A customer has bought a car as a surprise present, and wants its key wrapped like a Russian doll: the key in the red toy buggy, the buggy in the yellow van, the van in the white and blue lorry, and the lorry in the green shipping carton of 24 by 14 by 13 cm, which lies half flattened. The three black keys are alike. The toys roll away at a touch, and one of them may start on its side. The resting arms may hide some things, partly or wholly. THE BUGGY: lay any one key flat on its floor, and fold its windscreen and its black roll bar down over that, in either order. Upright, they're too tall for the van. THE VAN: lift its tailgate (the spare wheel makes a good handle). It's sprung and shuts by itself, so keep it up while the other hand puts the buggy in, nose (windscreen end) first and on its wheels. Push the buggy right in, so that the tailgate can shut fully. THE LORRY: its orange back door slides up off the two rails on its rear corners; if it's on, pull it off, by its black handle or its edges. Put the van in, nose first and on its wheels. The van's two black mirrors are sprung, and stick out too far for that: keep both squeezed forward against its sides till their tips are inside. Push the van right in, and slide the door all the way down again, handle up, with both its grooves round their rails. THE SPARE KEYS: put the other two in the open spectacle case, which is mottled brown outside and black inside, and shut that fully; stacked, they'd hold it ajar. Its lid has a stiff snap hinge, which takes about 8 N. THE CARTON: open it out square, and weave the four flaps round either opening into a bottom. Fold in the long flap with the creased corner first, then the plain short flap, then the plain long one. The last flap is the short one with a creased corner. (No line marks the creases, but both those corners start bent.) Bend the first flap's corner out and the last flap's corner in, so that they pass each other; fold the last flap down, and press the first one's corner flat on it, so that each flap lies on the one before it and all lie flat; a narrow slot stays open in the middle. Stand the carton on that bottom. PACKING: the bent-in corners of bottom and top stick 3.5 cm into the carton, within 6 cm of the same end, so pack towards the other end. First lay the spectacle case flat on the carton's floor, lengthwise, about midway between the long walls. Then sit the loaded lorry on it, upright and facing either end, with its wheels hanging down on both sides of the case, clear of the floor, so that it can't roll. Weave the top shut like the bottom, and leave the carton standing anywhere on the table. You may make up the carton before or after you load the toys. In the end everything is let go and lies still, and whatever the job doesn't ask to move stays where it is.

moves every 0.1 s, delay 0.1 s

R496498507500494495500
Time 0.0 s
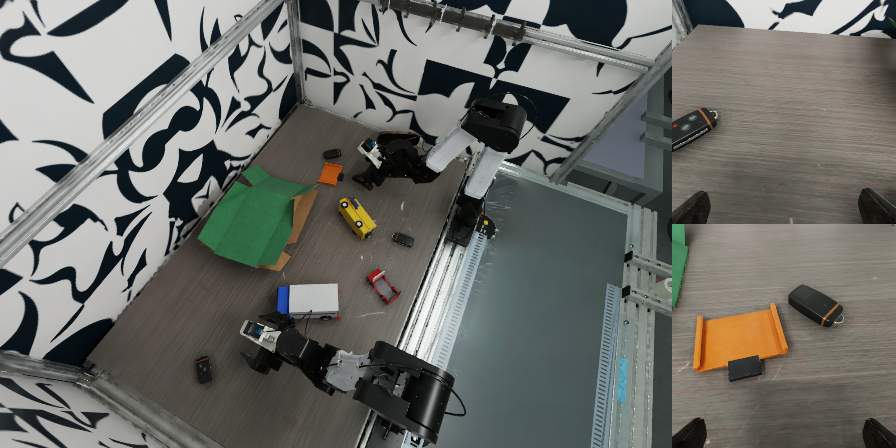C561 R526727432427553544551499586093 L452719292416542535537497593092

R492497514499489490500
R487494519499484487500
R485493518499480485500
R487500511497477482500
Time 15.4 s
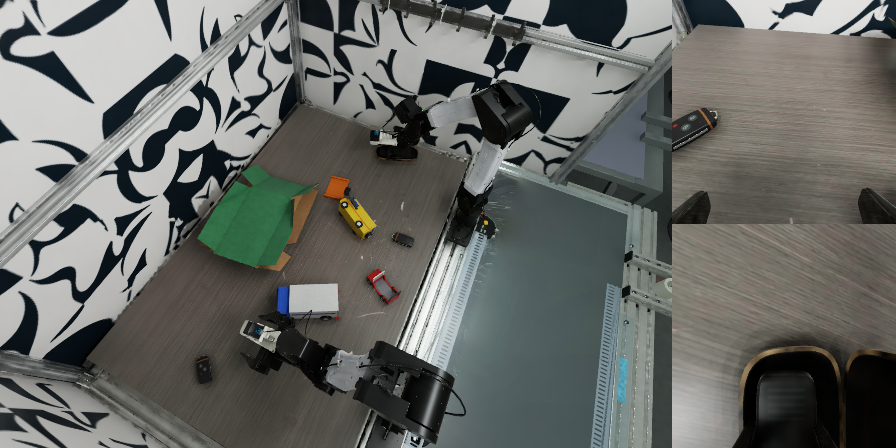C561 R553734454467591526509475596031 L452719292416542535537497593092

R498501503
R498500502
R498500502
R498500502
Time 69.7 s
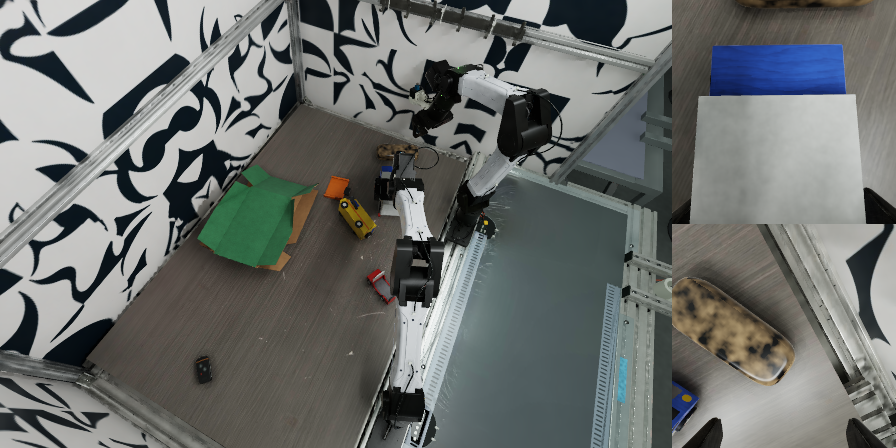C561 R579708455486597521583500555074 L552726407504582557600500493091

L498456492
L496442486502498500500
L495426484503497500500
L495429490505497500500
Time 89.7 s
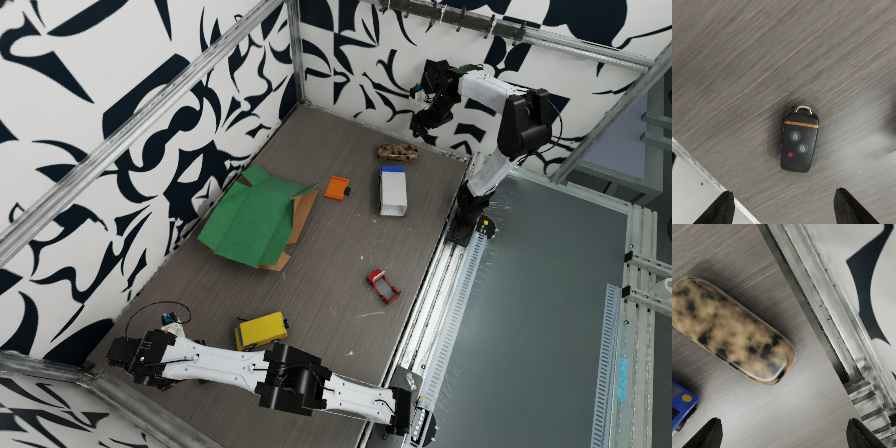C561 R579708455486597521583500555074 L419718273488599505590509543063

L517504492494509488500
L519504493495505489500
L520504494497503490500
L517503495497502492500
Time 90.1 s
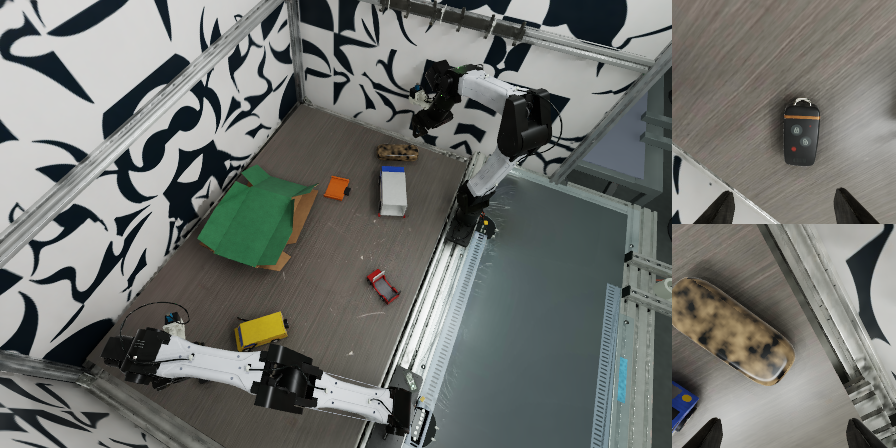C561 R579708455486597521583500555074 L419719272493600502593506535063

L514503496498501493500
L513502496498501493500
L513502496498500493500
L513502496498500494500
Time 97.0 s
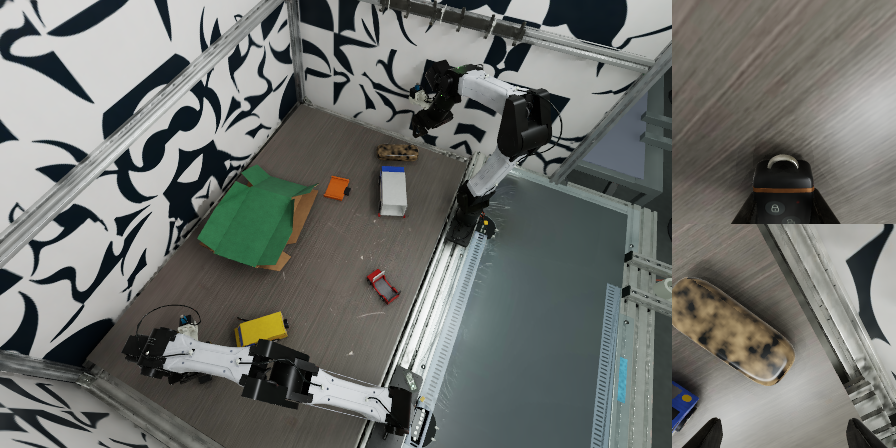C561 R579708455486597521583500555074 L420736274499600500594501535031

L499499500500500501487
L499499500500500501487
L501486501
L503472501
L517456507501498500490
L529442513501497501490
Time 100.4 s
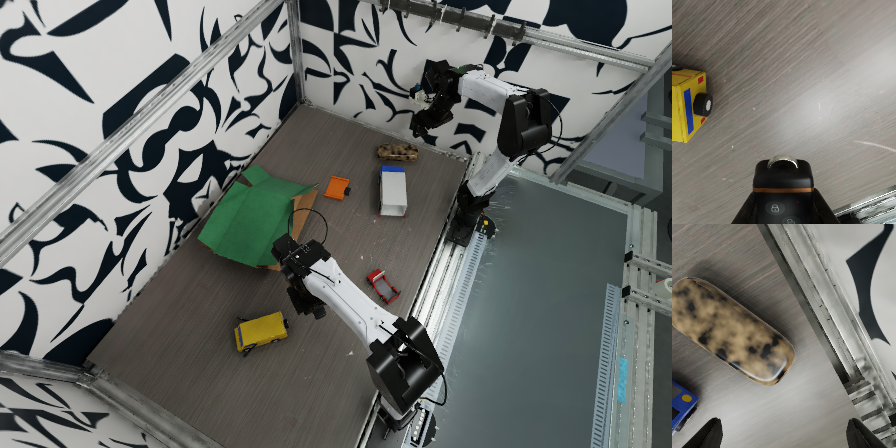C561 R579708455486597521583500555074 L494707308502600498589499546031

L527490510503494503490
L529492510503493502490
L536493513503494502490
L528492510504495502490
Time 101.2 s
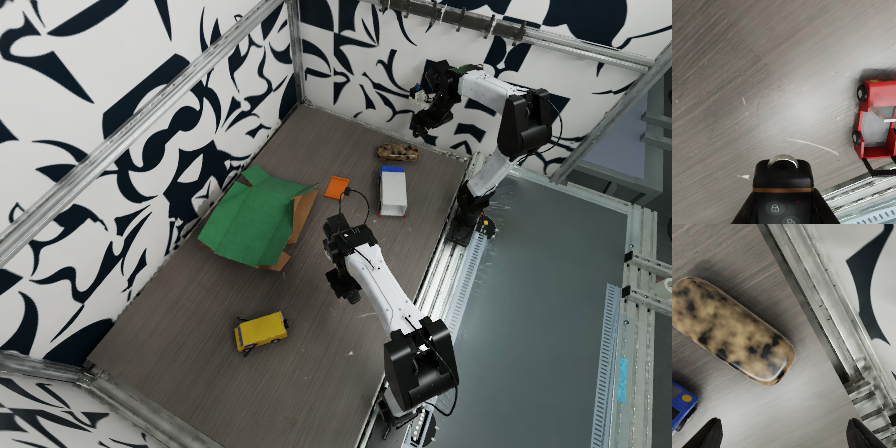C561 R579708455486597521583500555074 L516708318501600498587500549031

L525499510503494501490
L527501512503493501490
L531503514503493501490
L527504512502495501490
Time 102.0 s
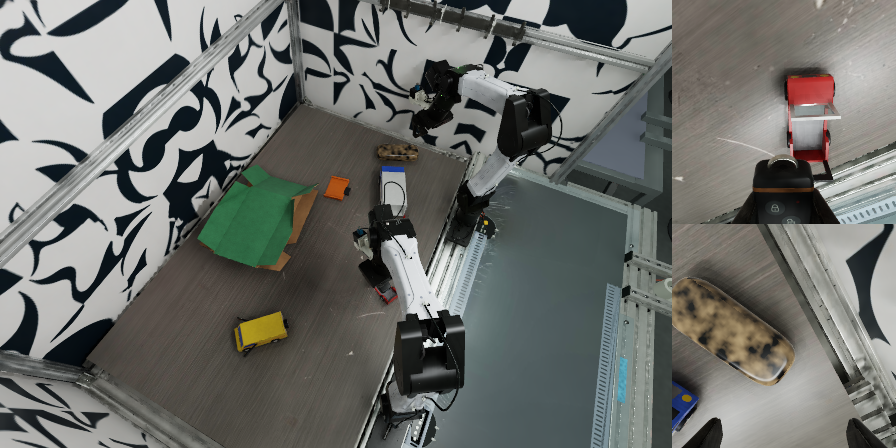C561 R579708455486597521583500555074 L534712325501600500584499554031

L509506506502496501490
L507505505502497501490
L507504504
L505503503
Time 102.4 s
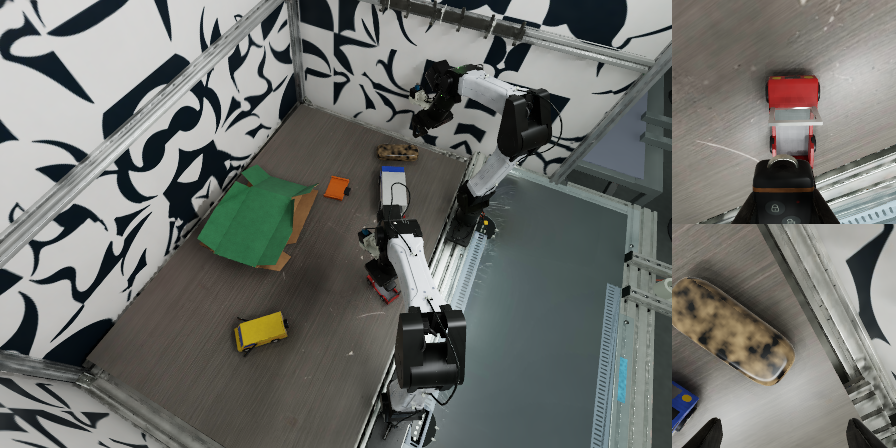C561 R579708455486597521583500555074 L538715327501600501583499556031

L505503503501498500490
L505503503
L503502502
hold
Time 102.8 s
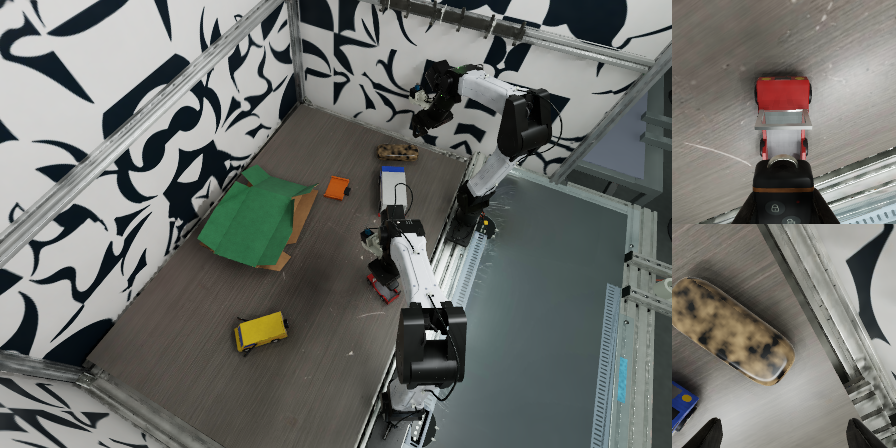C561 R579708455486597521583500555074 L539716328501600500582499557031

hold
L500498499
L500498499
L500498499
L500497499
L500497499
L500497499
L500497499
L500497499
L500497500
L500497500
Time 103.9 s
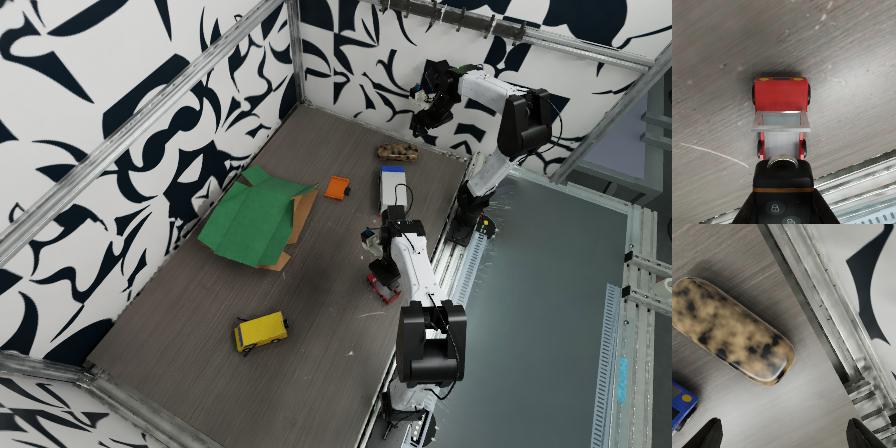C561 R579708455486597521583500555074 L540717328501600500582499557031

L500497500
L500497500
L500496501
L500496501
L500496501
L500496501
L500496501
L500496501
L500496501
L499496501
L499497501
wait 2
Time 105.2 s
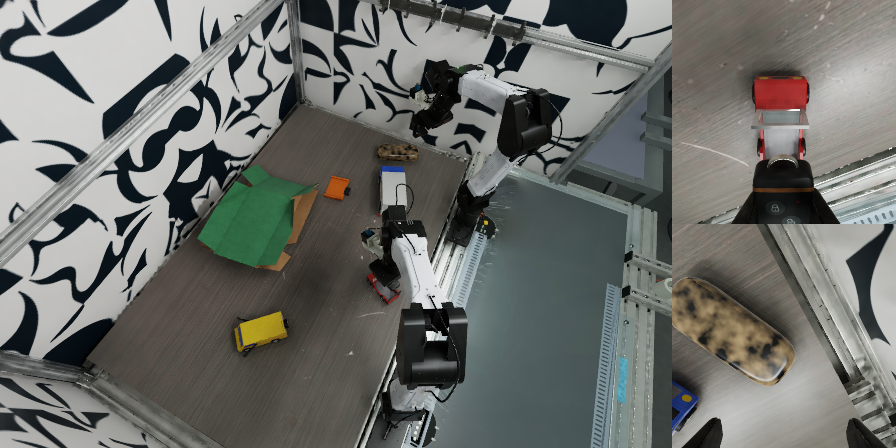C561 R579708455486597521583500555074 L540716328501600501582499557031

hold
L498507499500499500490
L496514498
L496522498
L497527500
L498527503
L498527504
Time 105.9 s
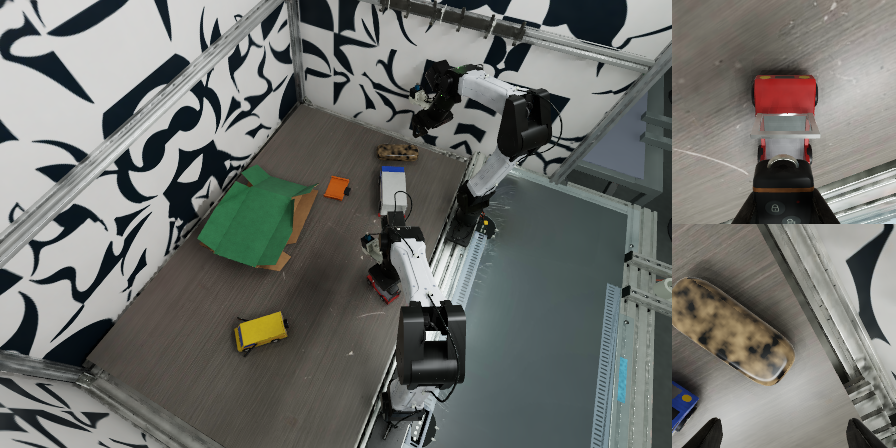C561 R579708455486597521583500555074 L540722327501600501582499557031

L498525504
L497524503
L497522503
L497521501
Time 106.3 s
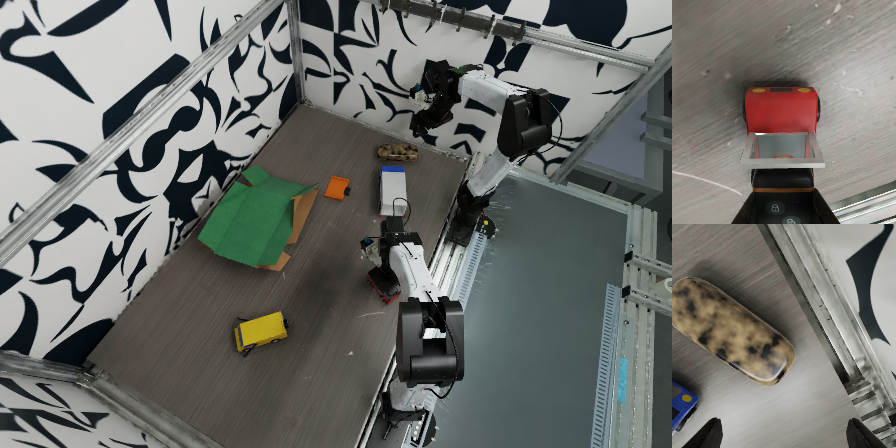C561 R579708455486597521583500555074 L540727327500600503582498557031

L497519500
L497519499
L497519499
L497519499
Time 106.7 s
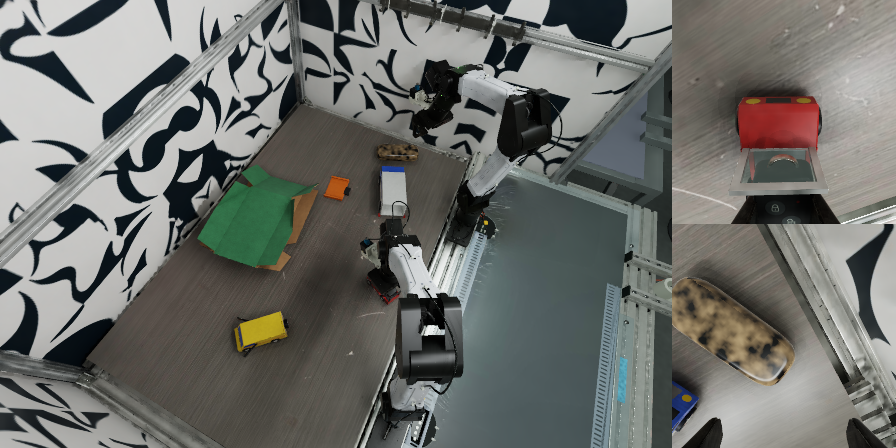C561 R579708455486597521583500555074 L540730328500600504582498557031

L497516498
L497513498
L497511498
L497510497
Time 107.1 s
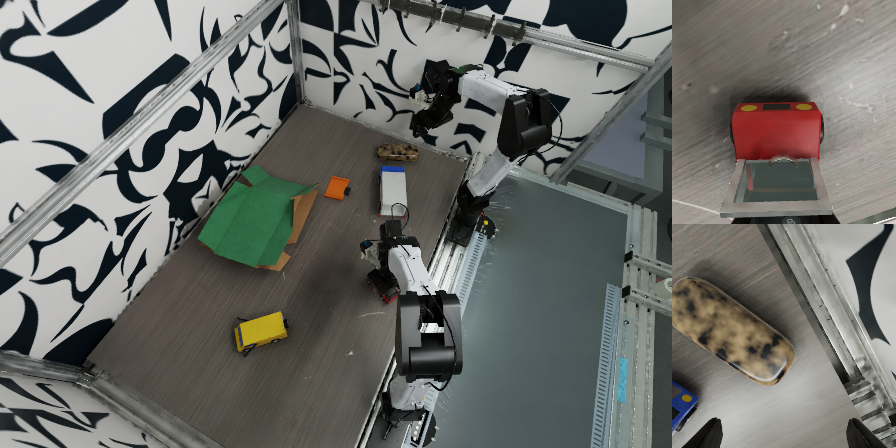C561 R579708455486597521583500555074 L540731328500600504582497557031

L497511497497499500490
L497511496497499500490
L497511496497499500490
L497510496497499500490
L497510497497499500490
L497510497497499500490
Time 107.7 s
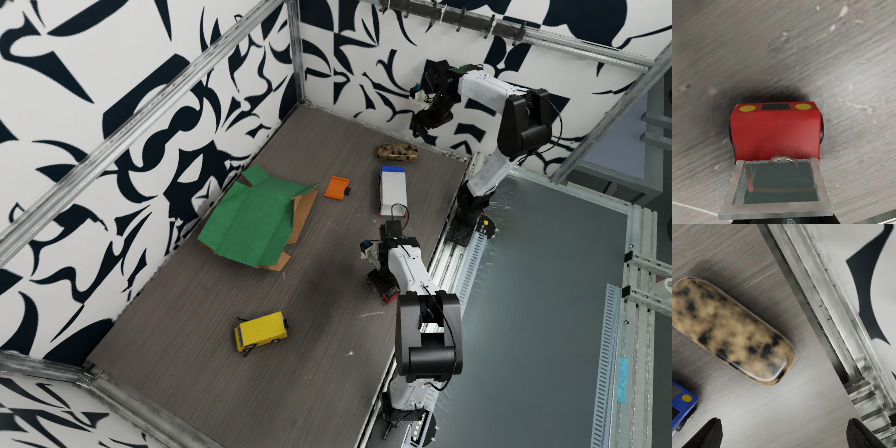C561 R579708455486597521583500555074 L540732328500600504582497557031

L497510496497499500490
L497510496497499500490
L497510496497499500490
L497509496497499500490
L497509496497499500490
L498508497497499500490
L498507497
L498507497
L498507498
L498507498
L498507498
L498506498
L498506498
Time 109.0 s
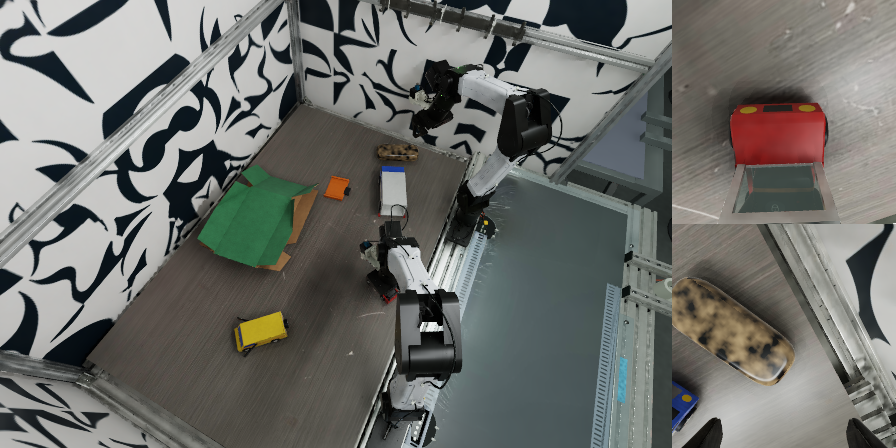C561 R579708455486597521583500555074 L540733328500600503582498557031

L498505498
L498504498
L498504498
L498504498499499500516
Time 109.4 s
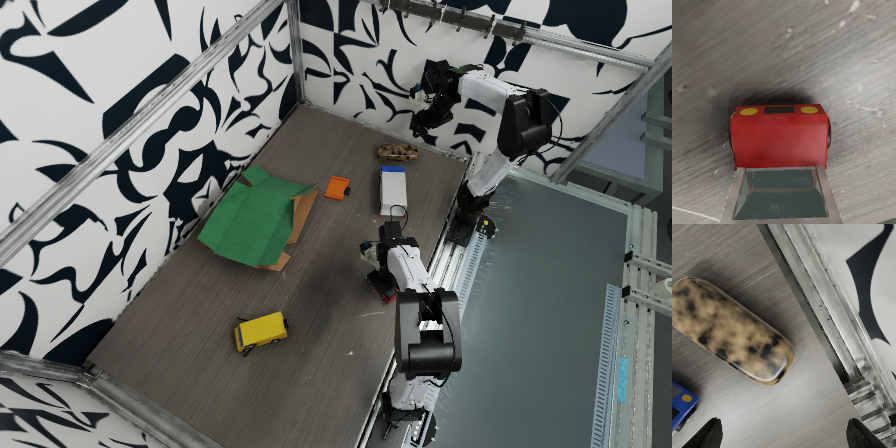C561 R579708455486597521583500555074 L540733328500600503582498557031

L498504498498499500516
L498504498498499500512
L499503498
L499503498
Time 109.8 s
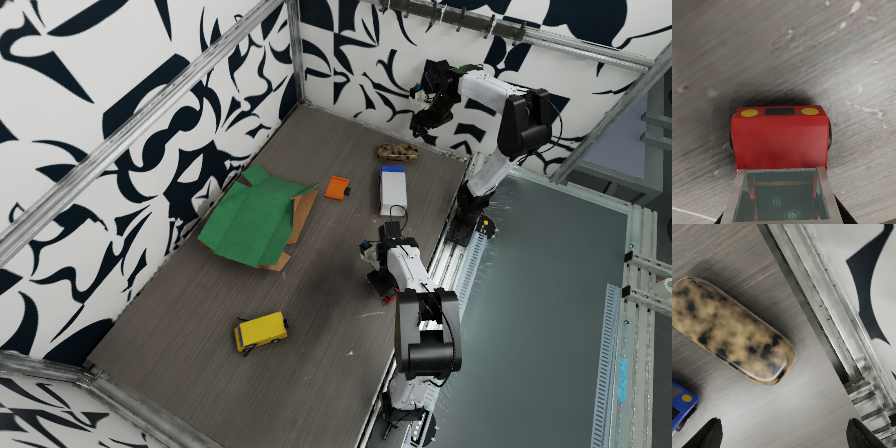C561 R579708455486597521583500555074 L540733328500600503582498557045

L499503498
L499486498
L499469498
L499453499
L499443499
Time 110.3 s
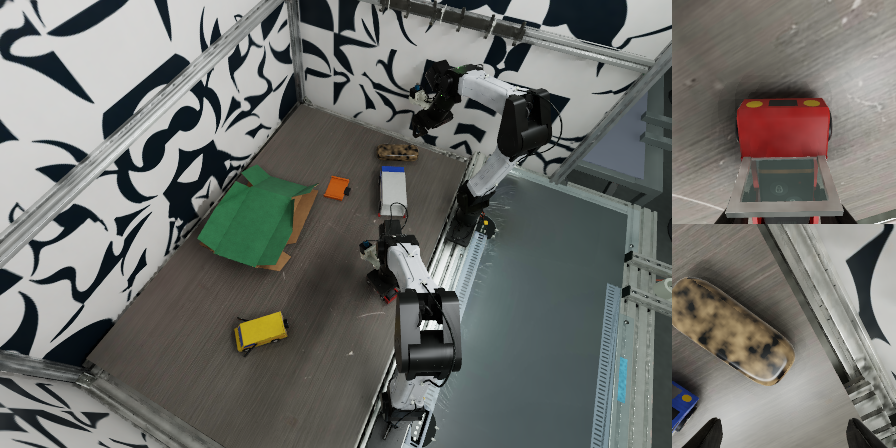C561 R579708455486597521583500555074 L540730328501600501582499558045

L499450495500505500500
L499461491499510501500
L498479488497517501500
L498488490497523501500
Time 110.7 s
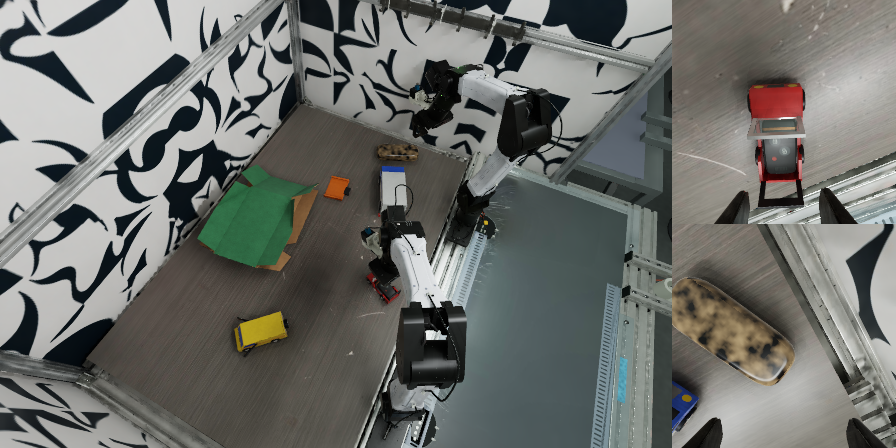C561 R579708455486597521583500555074 L539717329501600503584498555045

L497491493499526501500
L497491496501528501500
L496491498502529501500
L496492498502529501500
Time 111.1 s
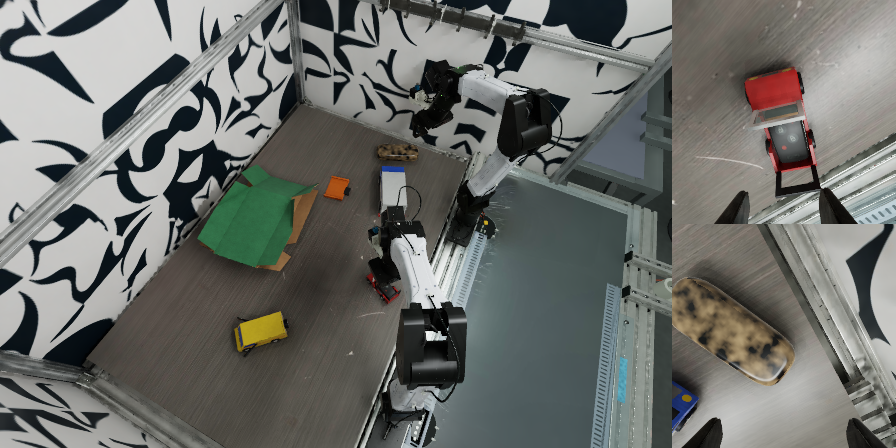C561 R579708455486597521583500555074 L539716327501600500594499534045

L496493497502530501500
L496494496501530501500
L497494496501530501505
L497495495501530501505
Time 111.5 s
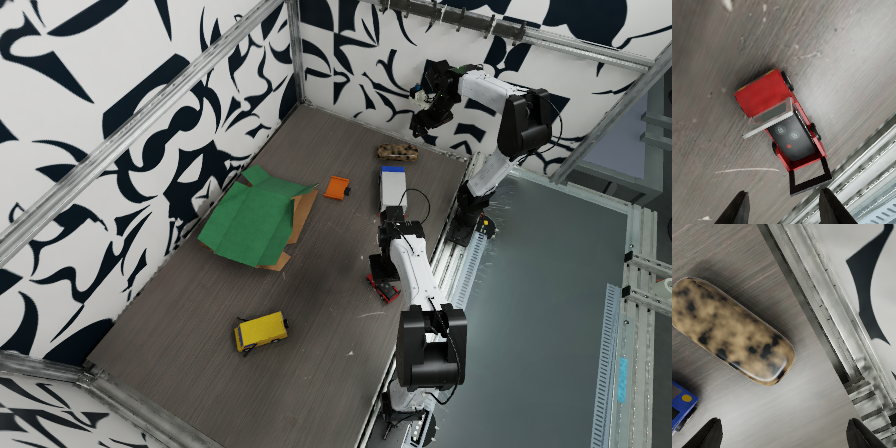C561 R579708455486597521583500555074 L539716327501600501600499508046

L497496495501530501517
L496496495501529501515
L496496496501529501520
L496496496501530501513
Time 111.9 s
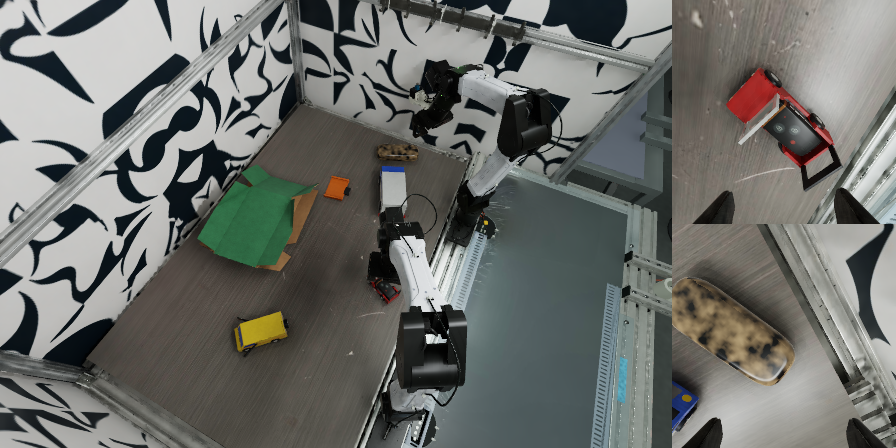C561 R579708455486597521583500555074 L538716326501600500598499482066

L496496496501530501518
L497495496501530501512
L497495496502530501511
L497495496502530500506
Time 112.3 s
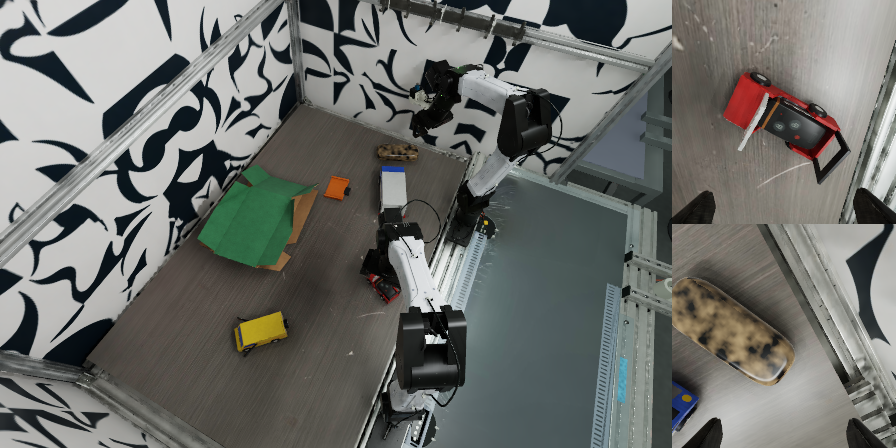C561 R579708455486597521583500555074 L538716326500600500590500456088

L497496496502530500500
L497496497502529500500
L498496498502527500500
L498496499502524500500
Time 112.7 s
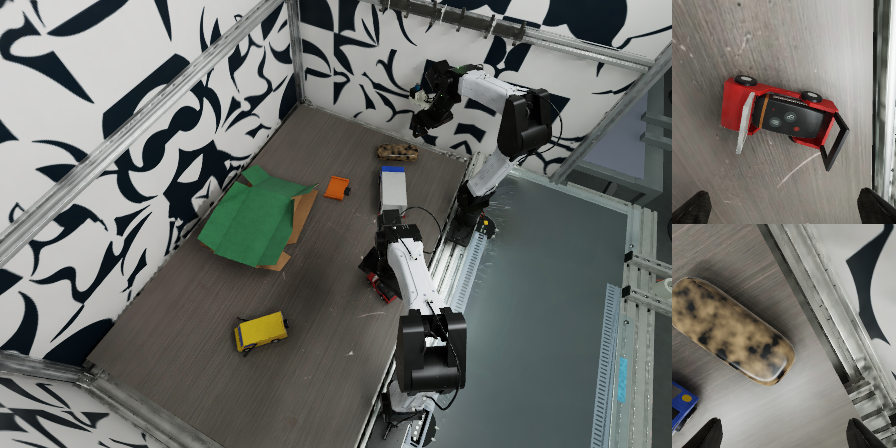C561 R579708455486597521583500555074 L537716324500600499575500434091

L498495499502520500500
L498495499502516500500
L499496499502511500500
L499496499502507500500
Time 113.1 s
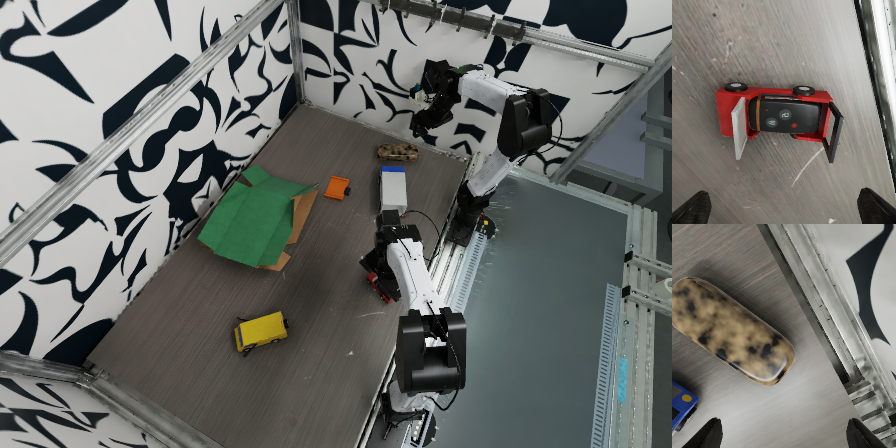C561 R579708455486597521583500555074 L536716324500600499562500422091

L499495499502505500500
L499495499502503500500
L499495499502502500500
L499495500
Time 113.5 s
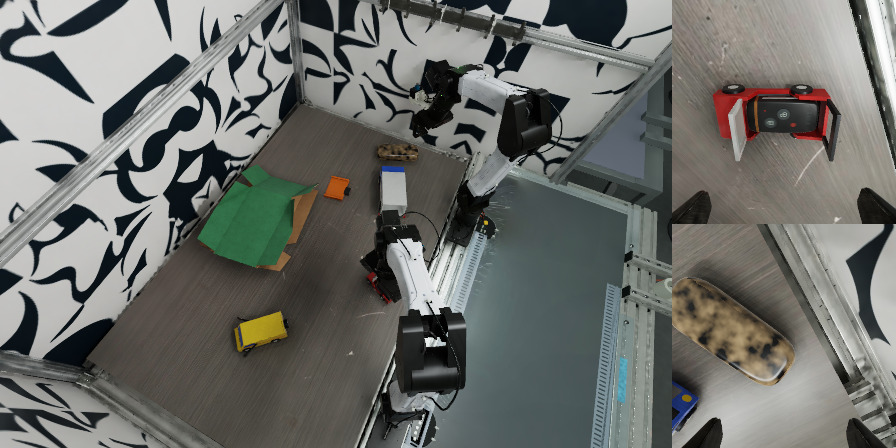C561 R579708455486597521583500555074 L536716324500600499559500420091

L499495500
L499495499
L499495499
L499495500
L499495500
L499495499
L499495500
L499495500
L499495500
L499495499
L499495499
L499496499
L499497499
L499498499
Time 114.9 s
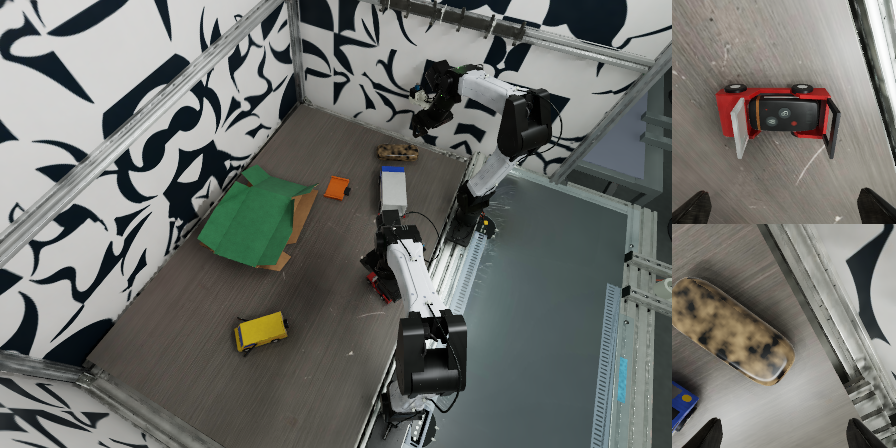C561 R579708455486597521583500555074 L536716324500600500559500419091

hold
hold
hold
hold
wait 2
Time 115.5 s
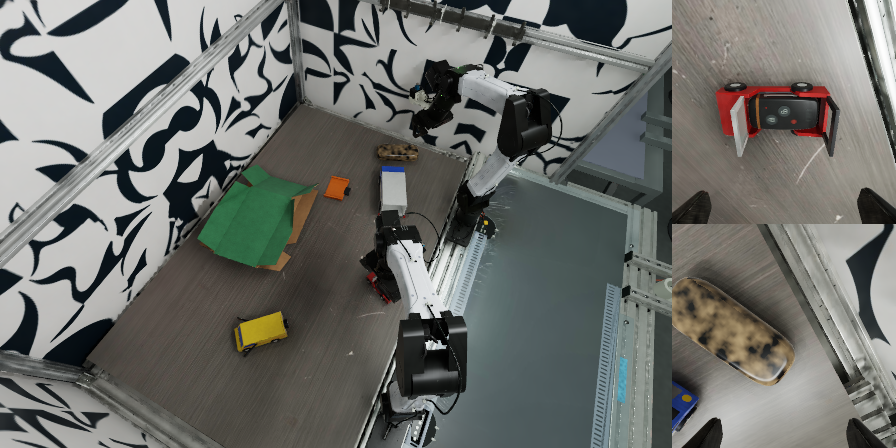C561 R579708455486597521583500555074 L536715324500600501559501419091

hold
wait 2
L503507502
L505514503
L505519503
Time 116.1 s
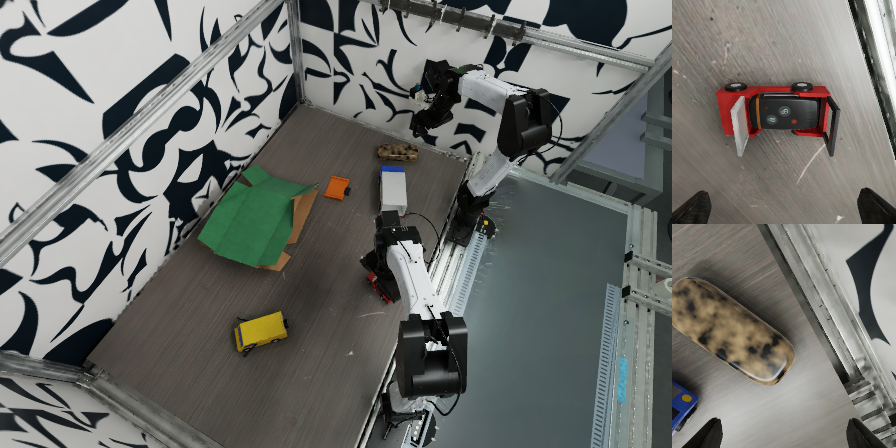C561 R579708455486597521583500555074 L536716324500600501558501419091

L504522504
L503522505
L503521505
L503520504
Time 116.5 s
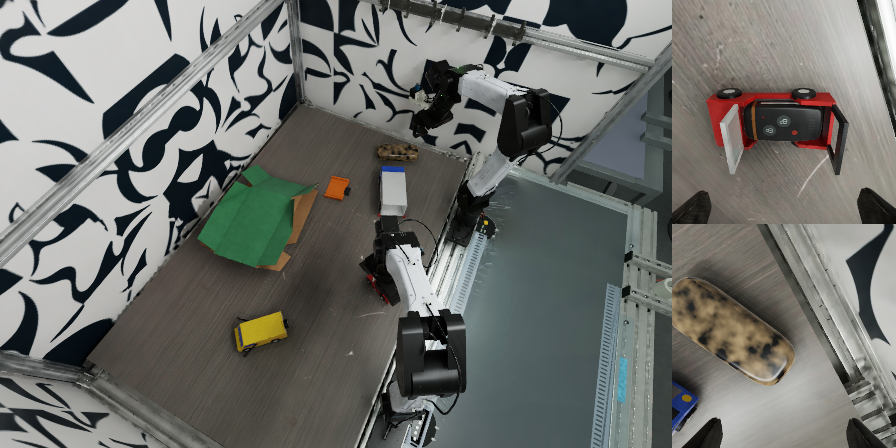C561 R579708455486597521583500555074 L536721324499600502558502419091

L503515503
L503514503
L503514503
L503515501
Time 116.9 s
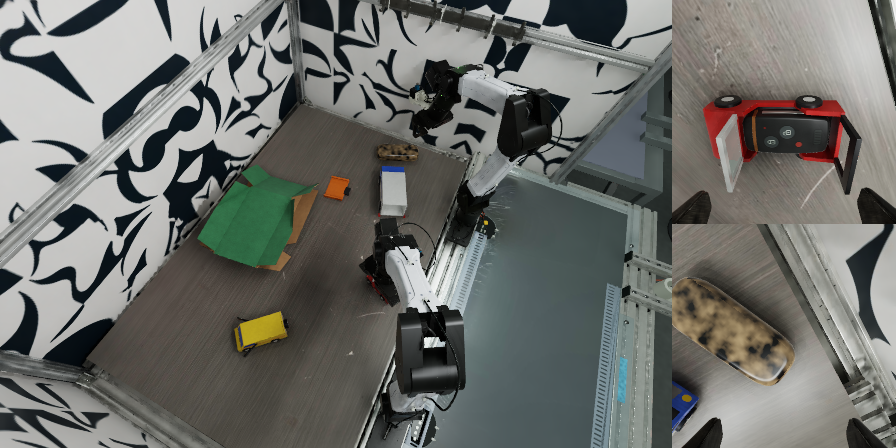C561 R579708455486597521583500555074 L536724325499600503558503419091

L503516500
L503515500
L503512501
L503510501
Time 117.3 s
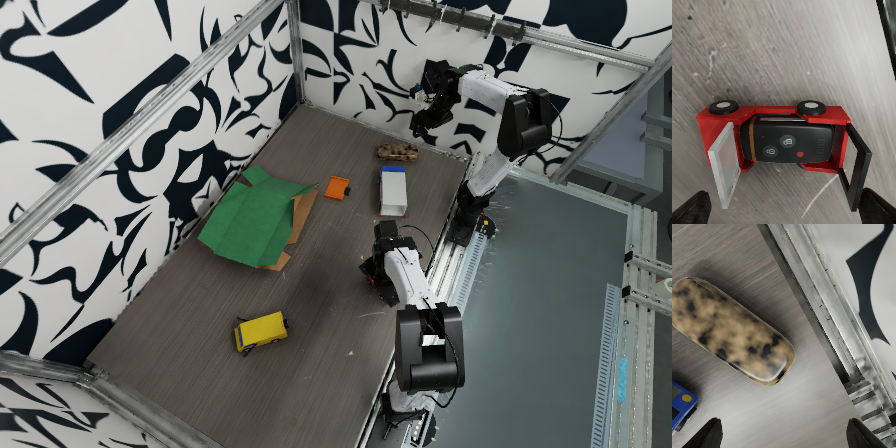C561 R579708455486597521583500555074 L536726325499600503558503419092

L503508501
L503508500
L503508499
L503508499
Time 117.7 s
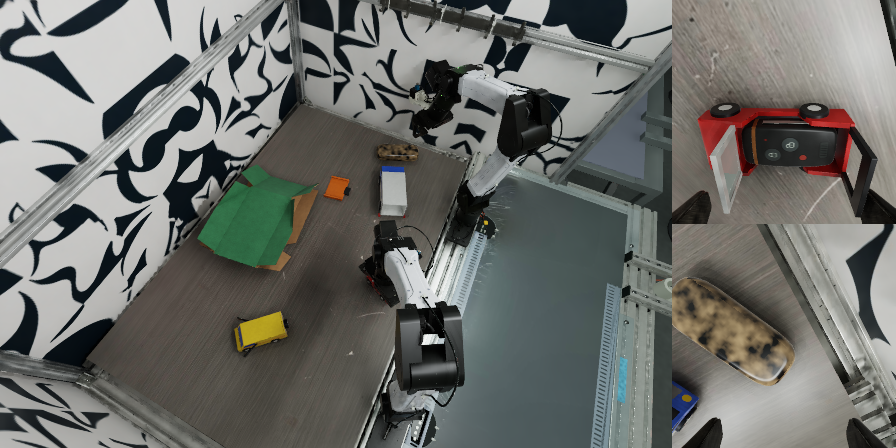C561 R579708455486597521583500555074 L536726325499600503558503419092

L503508499
L503508499
L503508498
L503508498
L503507499
L503507499
L503507499
L503507499
L503507499
L503506499
L503503500
L502501501
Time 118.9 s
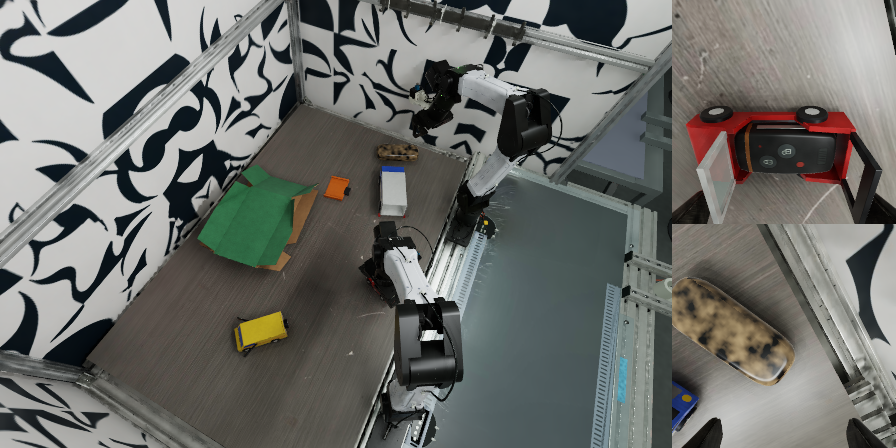C561 R579708455486597521583500555074 L536728325499600501559501419092

hold
hold
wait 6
L501499501501500500462
L501499501501500500462
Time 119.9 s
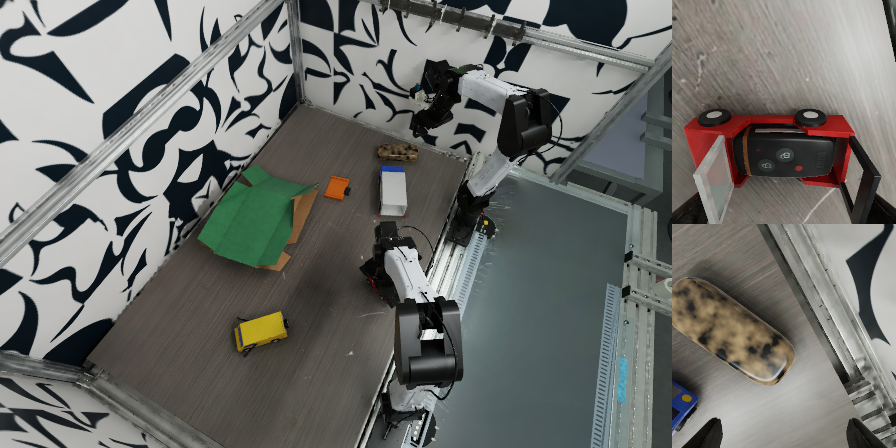C561 R579708455486597521583500555074 L537729325499600501559501419083

L500499500500500500479
hold
hold
hold
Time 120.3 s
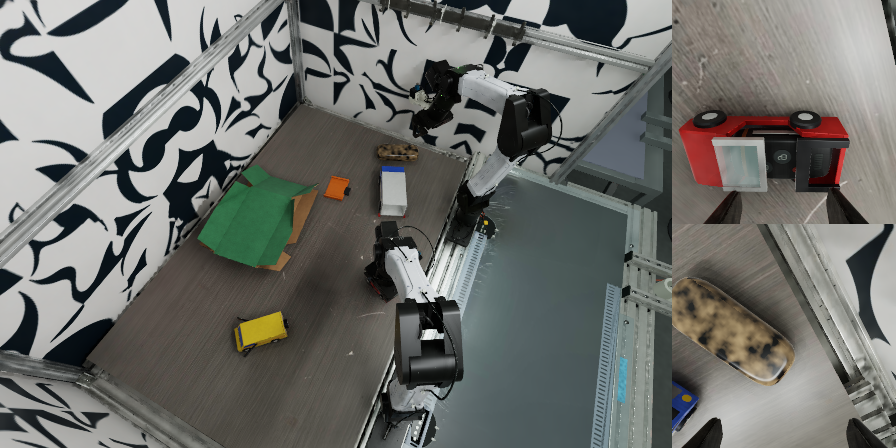C561 R579708455486597521583500555074 L537729325499600501559501419054

L500501500500500500492
L500503500500500500492
L500504500500500500493
L500506500
L500508499
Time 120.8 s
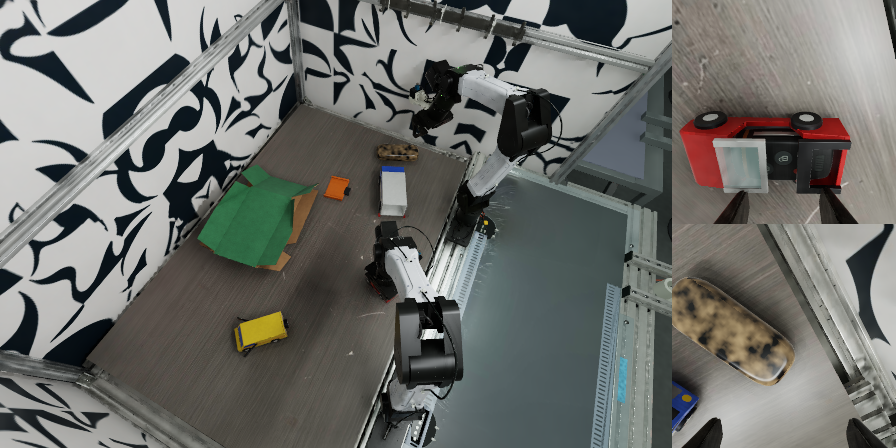C561 R579708455486597521583500555074 L537729325499600501559501419045

L500511498
L500511497
L500508498
L500508498
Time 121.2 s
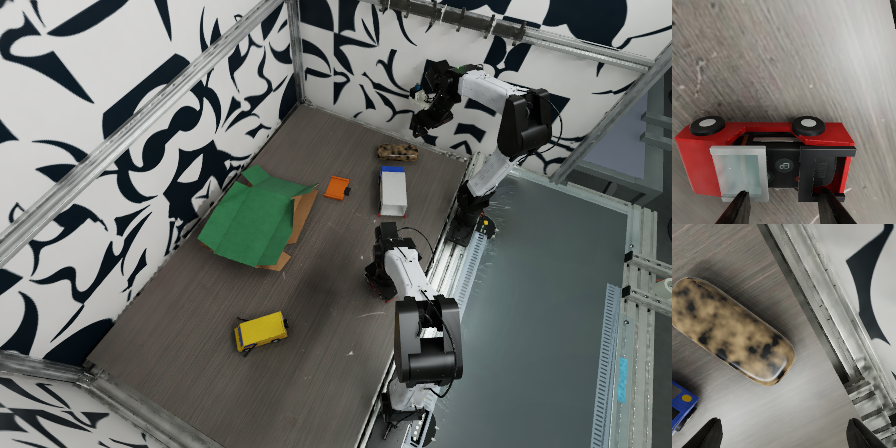C561 R579708455486597521583500555074 L537730325499600502559502419044

L500508498
L500508498
L500508498
L500508498
L500508498
L500508498
L500493498
L500477498
L500464498
L500452498501499500500
L500456497502494500500
L501466494501489499500
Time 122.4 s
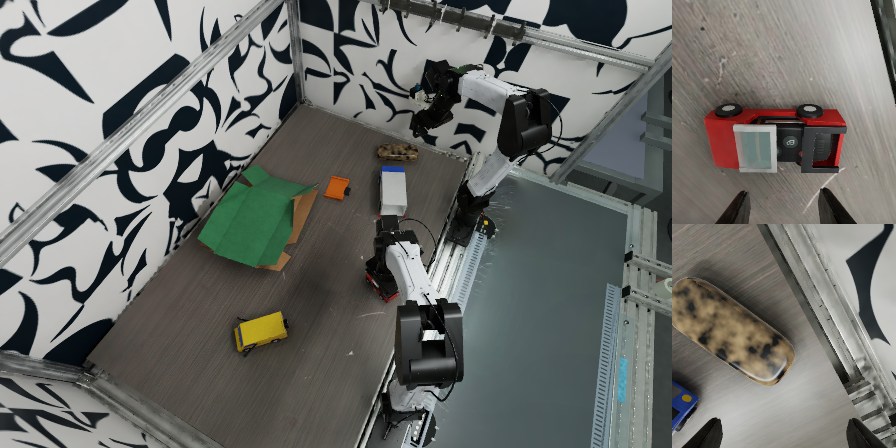C561 R579708455486597521583500555074 L537722327499600502559502419044

L502482492501482499500
L503491494502478499500
L503493496504475499500
L503496497505474499500
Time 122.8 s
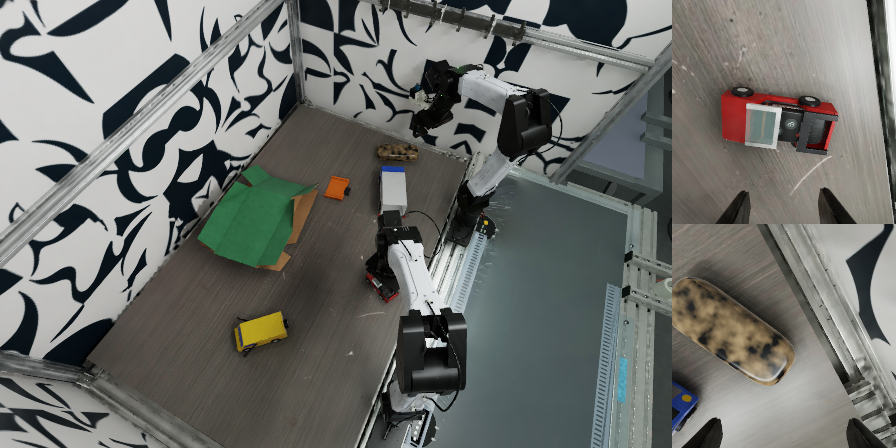C561 R579708455486597521583500555074 L537717326500600503571502430044

L503498499505473499500
L503498501506472499500
L502498502507472499500
L501497502507472499500
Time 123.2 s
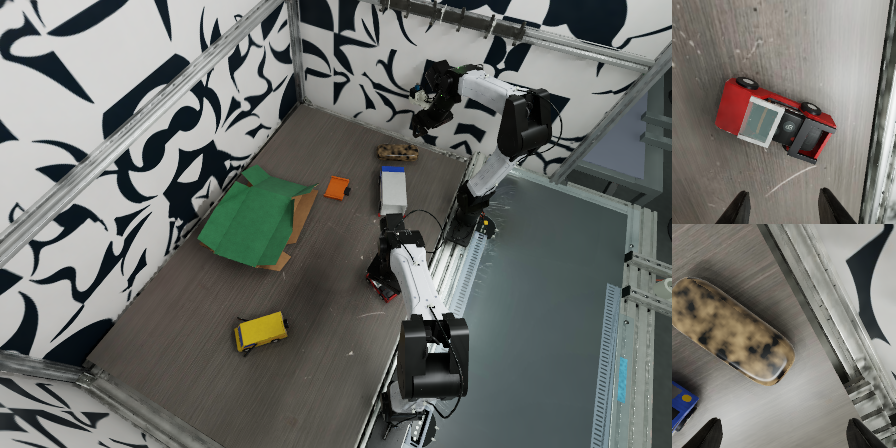C561 R579708455486597521583500555074 L538718325500600505587503450044

L501497503507472500500
L501497504507472500500
L501498503507472500511
L500498503508471500511
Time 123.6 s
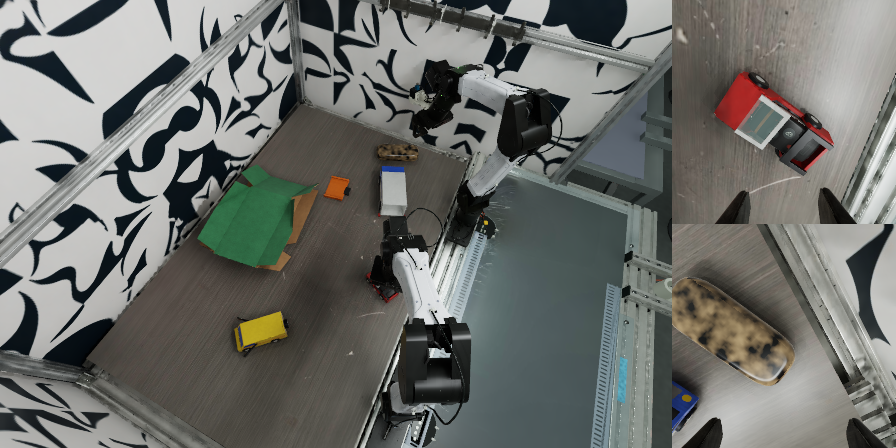C561 R579708455486597521583500555074 L540719325499600508597503474046

L500497503508471500514
L499497504508471501508
L499497504508471501511
L498497504507471501507
